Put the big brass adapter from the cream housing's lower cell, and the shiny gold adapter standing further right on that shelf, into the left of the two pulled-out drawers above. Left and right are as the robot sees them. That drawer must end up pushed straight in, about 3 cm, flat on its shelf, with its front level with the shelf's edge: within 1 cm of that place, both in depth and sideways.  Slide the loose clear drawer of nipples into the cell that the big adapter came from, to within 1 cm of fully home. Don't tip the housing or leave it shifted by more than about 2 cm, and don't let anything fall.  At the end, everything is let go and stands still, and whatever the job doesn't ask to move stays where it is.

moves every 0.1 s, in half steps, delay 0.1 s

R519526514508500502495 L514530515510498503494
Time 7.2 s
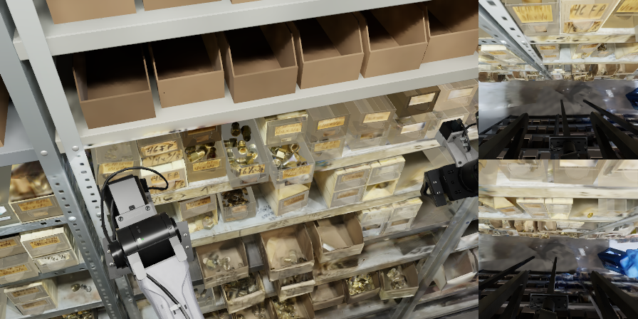C547 R603683397488588546596499527092 L460681360487586549597501525092

R537552530517500505495 L527558527521496507494
R558588549531500509489 L548592546536494511486
R565592568546494512492 L552590568555488517489
R567590588559490512488 L547588590569484519485
R569580603568486511492 L539580604578478520489
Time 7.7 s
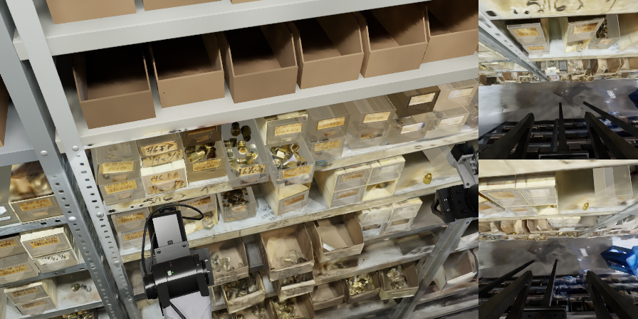C547 R617707401487584552598503519076 L473708363486581557598502521072

R568574611573484508488 L536572614584476520484
R569568614575484507492 L537560616589474517489
R568570617575484507489 L531544623593474516487
R566570617575486507493 L527536630596474513492
R537552623577486503495 L506516642595478511495
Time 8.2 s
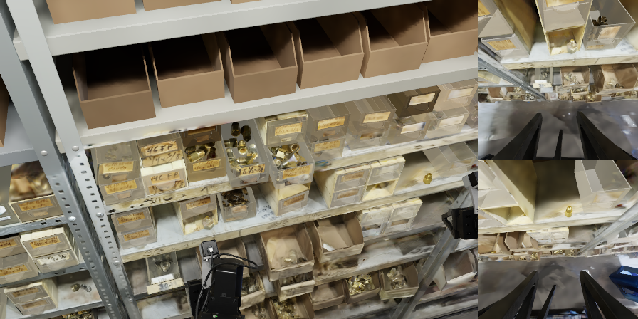C547 R633734416480565574598508519058 L483738376474560575596508527049

R510530629580488500500 L495506651597484511500
R489492624570490499495 L484486648586488508500
R478466617559490497500 L477470642575492507500
R480448592545492497495 L475450620563494505500
R488446574534494498500 L474416603556494503500
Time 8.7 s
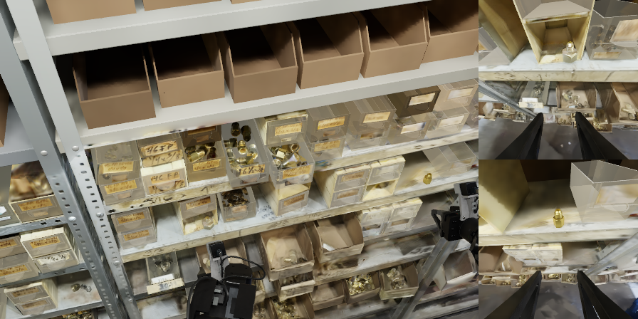C547 R632747434477543587597504524052 L481753395466541585594507534048

R497450551524498497500 L489400570547498502500
R499466531515498498500 L496428541531500501500
R497480518510498501500 L495458522518500502500
R498486514508498500500 L497470518512500502500
R498486514506498500500 L495472517512500502500
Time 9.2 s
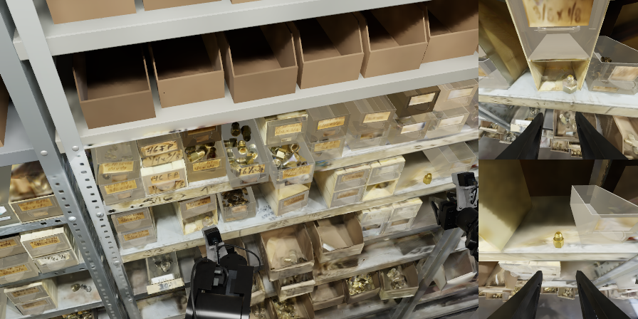C547 R632742439477536590597501525050 L480743402466527590594500535048

R498488514 L495474515510500503500
R496490511 L497478516510500503500
R498492508 L501484511506502502500
R497498503 L500492506
hold
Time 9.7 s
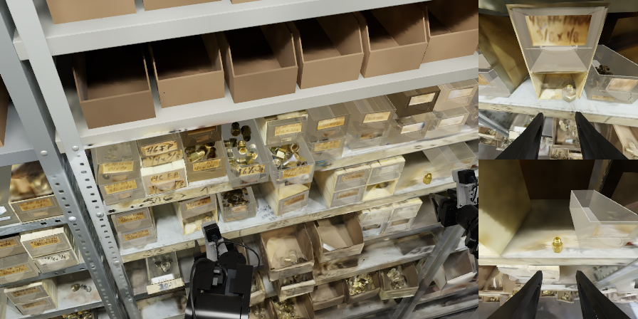C547 R632741440477534591597500525050 L480740404465522591593500536048

hold
hold
hold
hold
hold
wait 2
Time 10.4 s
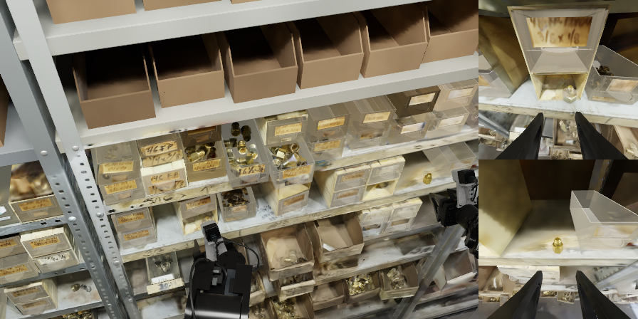C547 R632741440476534591597500526050 L480740404465522591594500535048

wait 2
R489500528 L512494510500498500480
R481500555 L523486522502498501480
R479504569 L525486522502498501484
R489510564497506501500 L523494513498498499493
R503516545496510501500 L513508500494496500500
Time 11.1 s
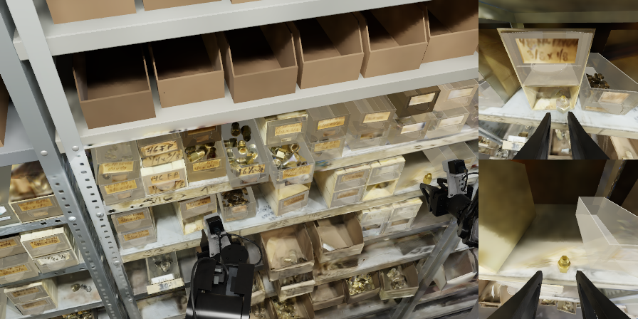C547 R626740450471532590595499531050 L482736408467518593594498534023

R508518534494512500500 L506514495494496500500
R511514518494512500500 L504510495494496500500
R512512508494510500500 L504510495496496501500
R515514500494510500500 L504510495496496501500
R515514498494508500500 L504508495
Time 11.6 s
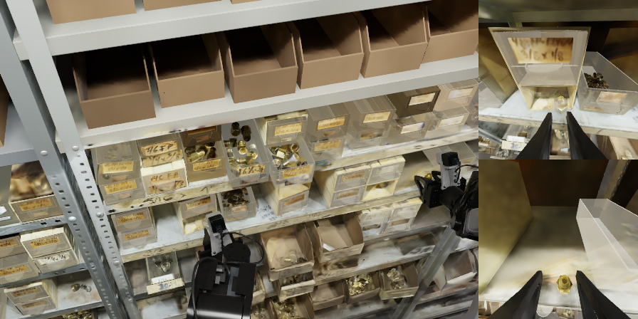C547 R626740455473531591596499529050 L482736408466519592594499535023

R515514498494508500500 L504508495
R513514498494508500500 L501506496
R513514498494508500500 L501504498
R509512499494506500500
R507510498
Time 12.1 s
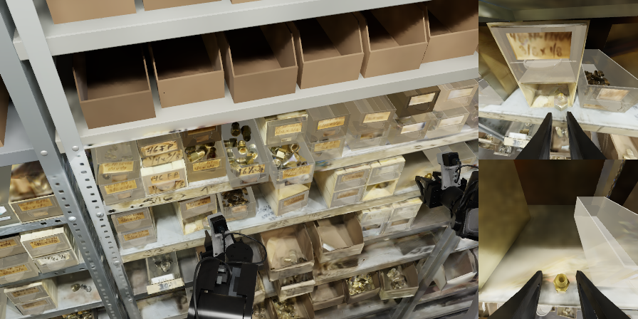C547 R627741455475533591597500526050 L483737407464521591593501536023

R504506499
hold
hold
hold
hold
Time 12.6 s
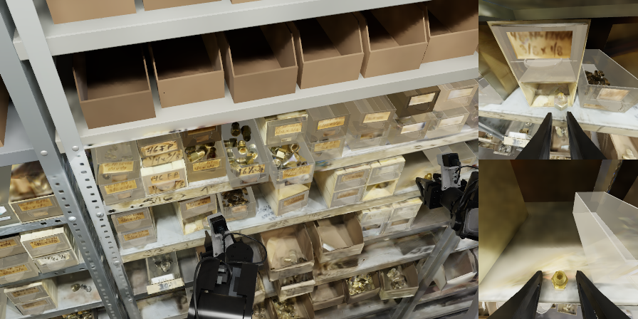C547 R627742455476535591597500525050 L483737407464521591593500536023

L494500519
L488502540
L483504549
L479510548
L477514533
L482516526494502500500
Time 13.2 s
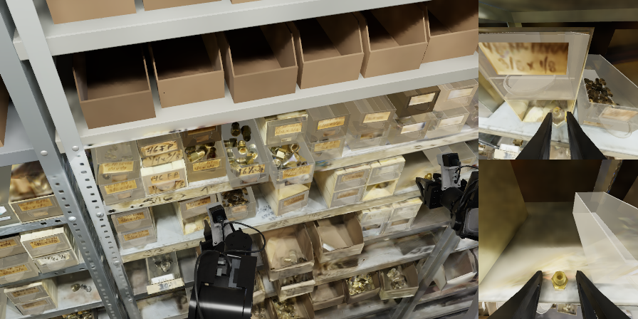C547 R627742455476535591597500525050 L481736416463518591593498538023

L488514513494504500500
L489514507496504501500
L491512503
L491510501
L491506501
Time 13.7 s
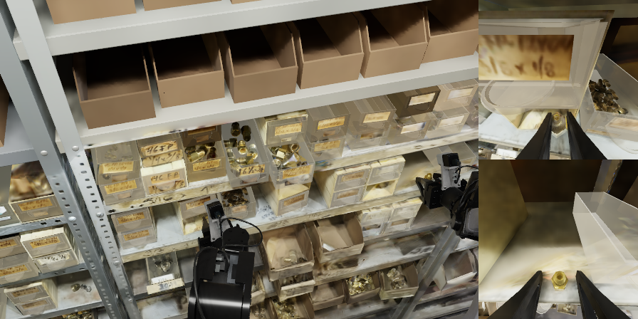C547 R627742455476534591597500525050 L481737417464520591593499537023

L491504501
L491504501
L496504501
hold
hold
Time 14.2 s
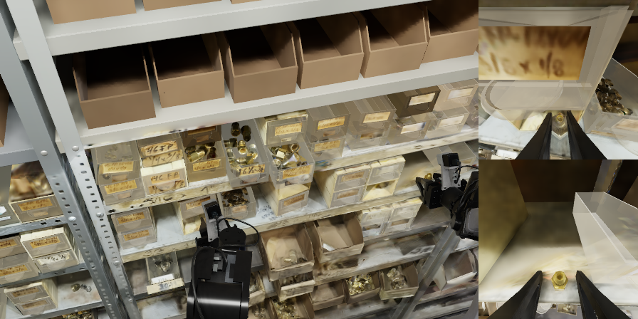C547 R627742455476535591597500525050 L480738418465521591593498536023

hold
hold
hold
R498498499502500501460 L498498499499500502477
R498498499500500500460 L500498500500498500477
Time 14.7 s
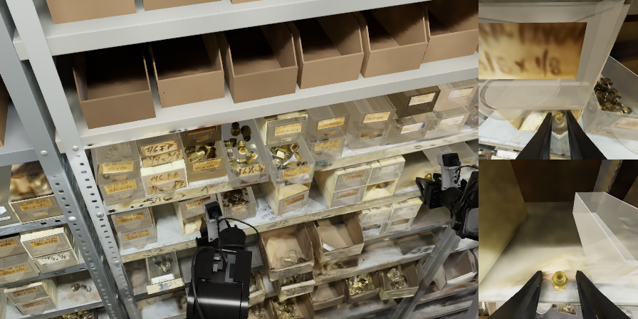C547 R627742455476535591597500525030 L480738418465521591593499536013

R498498499500500500470 L498500499500498500488
R501498498500500500480 L500500500500498500488
R501498498500500500480 L500500500500500500488
R500500500500500500480
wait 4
R506492475 L509492478
R513486452 L517484457
R518480409 L532478418499500497490
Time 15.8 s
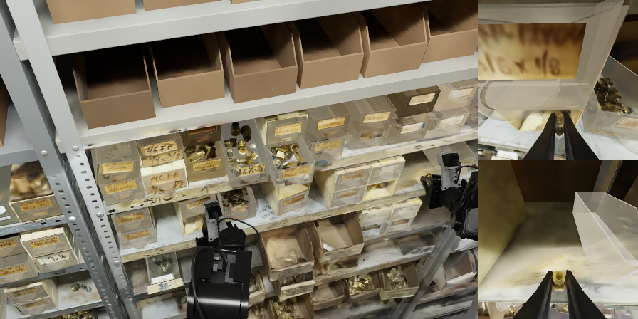C547 R628742453476535591597501525021 L480738417465521591593500536013

R523474379501498498490 L542472383
R503440369502490488490 L550440371498496479490
R481408373503480478490 L543408373500492460490
R444382384506470466490 L535374402504482439490
R417386389504464461490 L529380419500474427490
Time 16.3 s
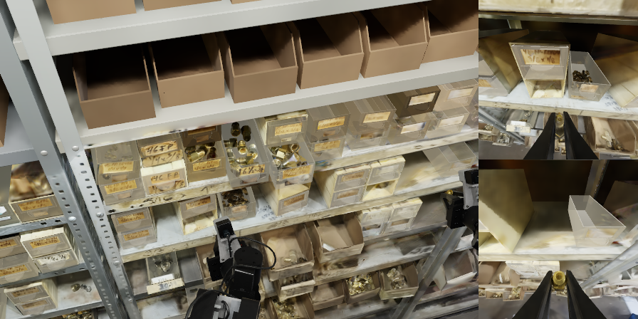C547 R632726431478533592596492526021 L491721396471522593593485532013

R388414401499460456490 L527416448487468421490
R368442413494458452490 L527426467484464417490
R355454426493458448490 L521428473486462416490
R368446434495464442490 L520422470489460415490
R384426443502468438490 L518412470493458414490
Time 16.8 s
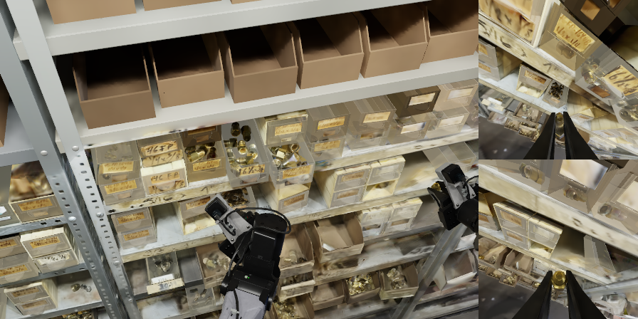C547 R605705416463535586578461550021 L499697394473537589568442544013

R391416445507472435490 L522404471495458415490
R398420445509474436490 L526412477493458414490
R402426445510476434490 L528420477491460415490
R419432452509482438490 L521436507491464422490
R432436456510486440490 L515450532489466427490
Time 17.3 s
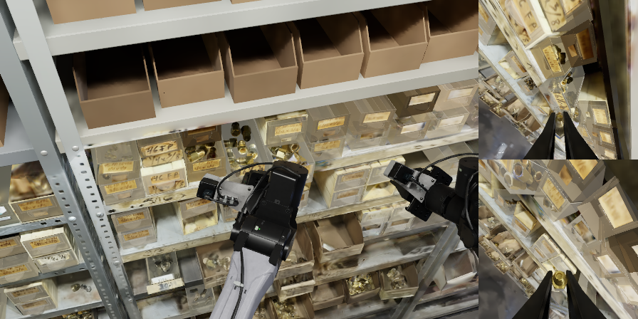C547 R577683406453540579542432560021 L505670396477546586517415550013

R453454469508492448490 L505480552486472445490
R467472477504496453490 L493502556485478460490
R488486486503502463490 L489516536487484475490
R499490491503504471490 L492510520489490482490
R510494495504506480490 L495502503493494487490
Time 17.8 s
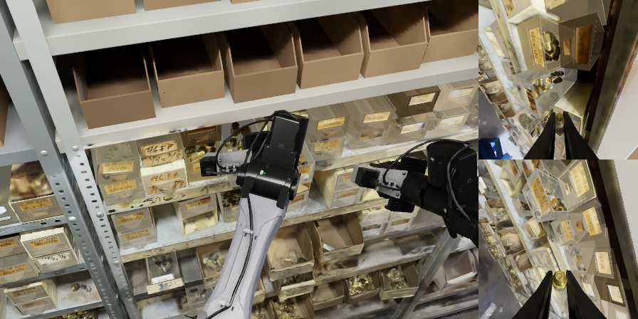C547 R565675402455547576520422560021 L506668410479556580490417555013

R513496498504506487490 L496496492496496492490
R513496498503504490490 L493500487497496495490
R511492497504504495490 L493498487
R509490499504502495490 L493496489
R507488498505504497490 L493496489
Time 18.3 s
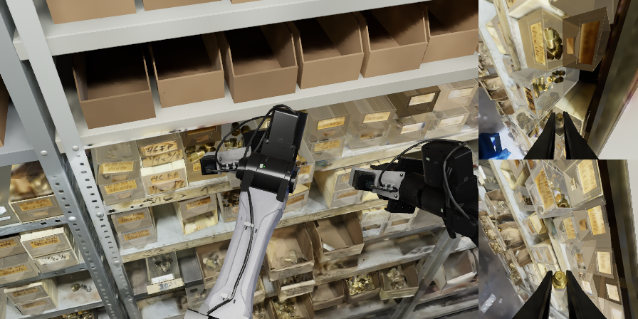C547 R566676401458550576517422560021 L506668410480558579488418556013

R507490498 L494494492
R504492499 L494492492
R503494499 L495490494
R501494498 L497490495
R501494496 L497490495
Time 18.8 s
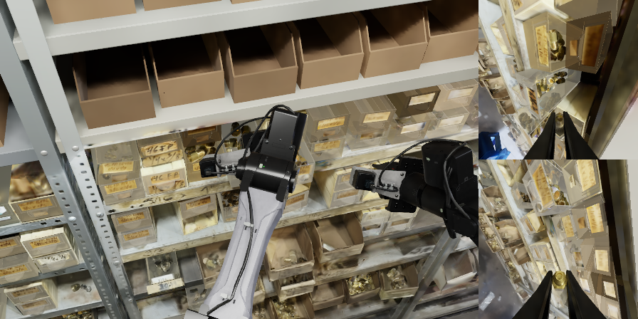C547 R567675402460549577516421559021 L506668409480559578486419557013

R501494496 L499490497
R501494498 L499492497
L499492497
L497494497
L499494497
